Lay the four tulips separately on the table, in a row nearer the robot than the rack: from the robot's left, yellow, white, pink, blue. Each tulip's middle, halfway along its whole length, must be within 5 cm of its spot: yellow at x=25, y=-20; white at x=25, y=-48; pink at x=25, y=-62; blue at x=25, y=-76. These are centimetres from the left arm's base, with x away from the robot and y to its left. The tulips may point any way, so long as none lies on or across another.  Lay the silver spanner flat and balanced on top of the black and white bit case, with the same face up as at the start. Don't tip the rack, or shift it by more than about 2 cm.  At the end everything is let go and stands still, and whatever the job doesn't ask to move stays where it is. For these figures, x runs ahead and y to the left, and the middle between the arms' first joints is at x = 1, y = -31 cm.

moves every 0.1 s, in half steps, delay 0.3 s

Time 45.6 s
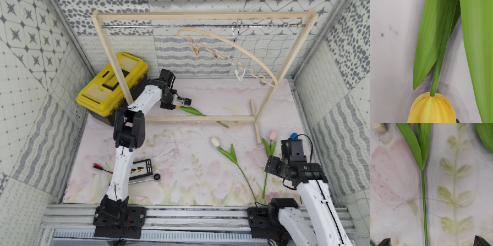C559 R590706318514592536593500463069 L485726411528592528477535409031

L439452543508440497500
L445434540508446497500
L455414538510456497500
L470404524508470497500
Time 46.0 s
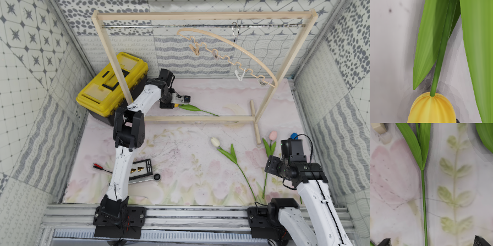C559 R590706318514592536593500463069 L481726412522593530493532405031

L479406510504482498500
L480412502502488500500
L482420495500492500500
L479448488496494502500
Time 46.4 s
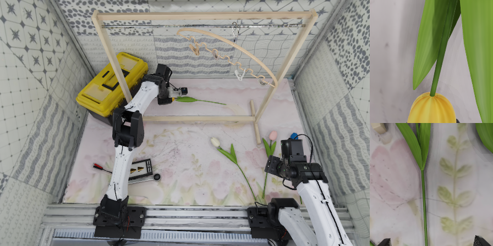C559 R590706318514592536593500463069 L476720416516592535511534407031

L479470482494496502500
L481480485496496502500
L481478491
L484472497
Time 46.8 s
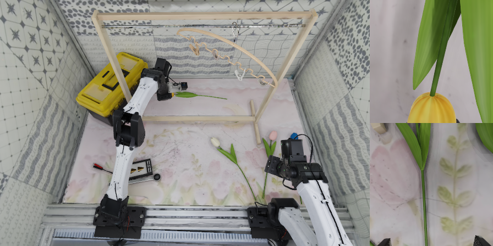C559 R590706318514592536593500463069 L476713416516593535513533406031

L484468499
L484462503506496500500
L484462503506496500500
L484462503506496500500
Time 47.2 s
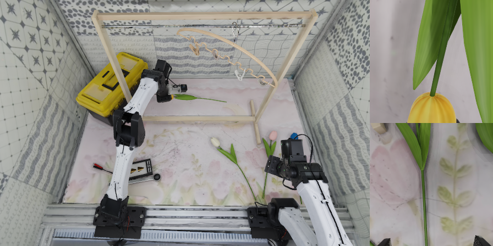C559 R590706318514592536593500463069 L476716415515594531513530405031

L484462503506496500500
L484462503506496500500
L486462503506496500500
L490464503506496500500
L496464502506498500500
L500462502506498498500
L500462502506500498500
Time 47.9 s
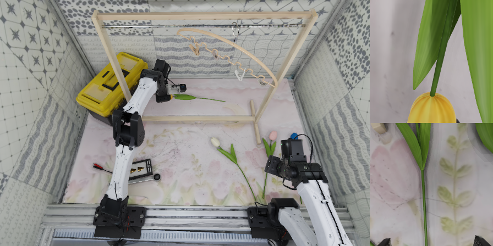C559 R590706318514592536593500463069 L474716415514594531514529405031

L500462504508500497500
L502460506508500497500
L502460506508500497500
L502460506508500497500
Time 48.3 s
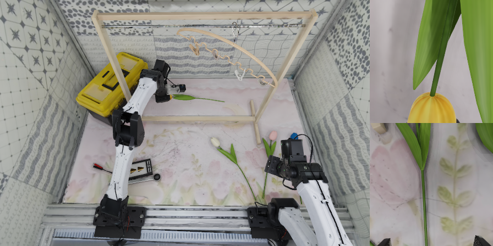C559 R590706318514592536593500463069 L474716414513594530514529405031

L503460508508500497500
L503460508510500497500
L503460510510500497500
L503464508508500497500
L503464508510500497500
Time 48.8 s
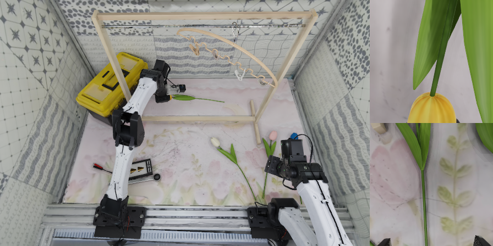C559 R590706318514592536593500463069 L473716414513595530514528405031

L497424488512500495500
L491386467513500493500
L480374427513504493500
L475370404513508493500
L469402382514516497500
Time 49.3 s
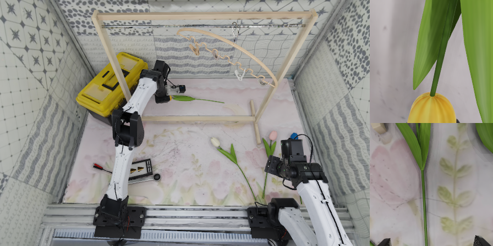C559 R590706318514592536593500463069 L473716412512595528514526405031

L471432382516526499500
L472480376514538499500
L474504376516548497500
L477526381519554492500
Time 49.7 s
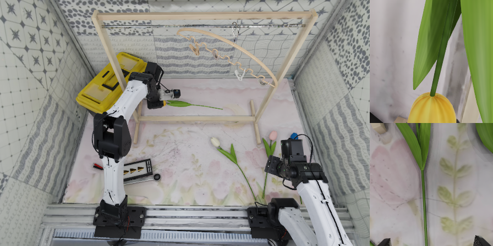C559 R590706318514592536593500463069 L467703393513596527511525404031

L479536389521556490500
L487548411525554488500
L494558428525550486500
L505560463521538488500
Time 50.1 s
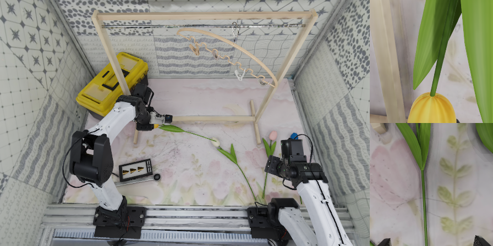C559 R590706318514592536593500463069 L459709366516596521492523403031

L513556493517528489500
L520532521519518490500
L518524529515512491500
L514512523512508493500
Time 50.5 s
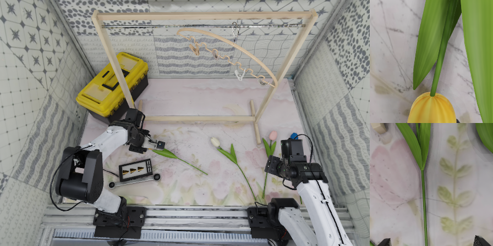C559 R590706318514592536593500463069 L455723350522596518474524406031

L511502517510506495500
L505494510506504498525
L504490504504504498525
L502490502504504498515
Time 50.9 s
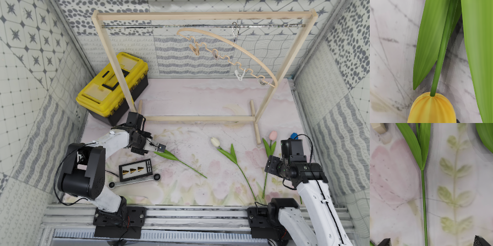C559 R590706318514592536593500463069 L456727352526594522471530409031

L500496494
L499496492
L499496492
L499496492
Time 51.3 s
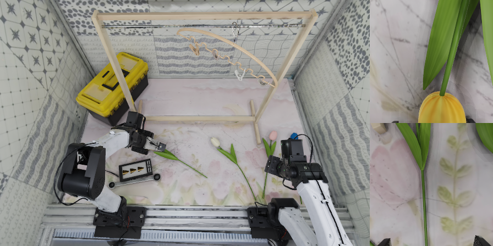C559 R590706318514592536593500463069 L457727353528593525471533410055

L499496492
L499496492
L499496492
L502496494
L502496496
L504496500
L504496502
L504496502
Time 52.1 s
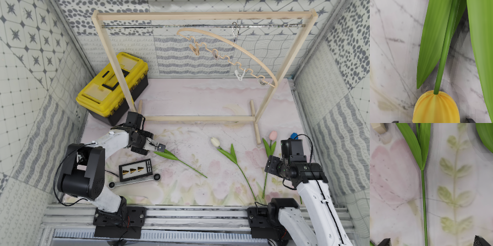C559 R590706318514592536593500463069 L456727352527593523470532410055

L504494502
L504496502
L504496502
L504496504
L504496504
L501458512510500497500
